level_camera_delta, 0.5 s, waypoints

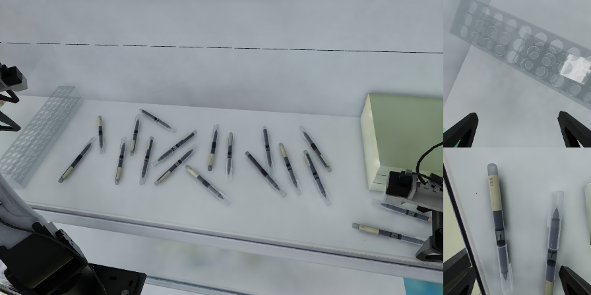R 296 522 215, -27 96 8, 40 4 91, 92. L -569 481 543, 30 91 27, 33 17 -93, 92. Camera 548, -8 77 63, 100 10 0

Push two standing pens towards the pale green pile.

R502509510503501499491 L503543499493505500500
